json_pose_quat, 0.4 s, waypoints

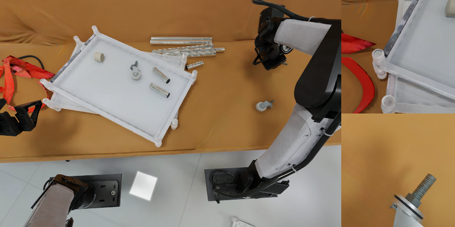R 441 -439 64, 15 -66 -74, -97 -23 1, 37. L 240 384 166, 83 -10 -54, -11 -99 1, 92. Camera 43 3 567, 36 -5 -93, -5 -100 4
{"right": {"position": [0.441, -0.439, 0.064], "rotation": [0.227, 0.733, -0.577, 0.280], "gripper": 0.037}, "left": {"position": [0.240, 0.384, 0.166], "rotation": [0.030, 0.877, -0.048, 0.476], "gripper": 0.092}}

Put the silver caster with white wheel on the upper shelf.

{"right": {"position": [0.426, -0.367, 0.121], "rotation": [0.187, 0.787, -0.484, 0.333], "gripper": 0.000}, "left": {"rotation": [0.033, 0.879, -0.051, 0.472]}}
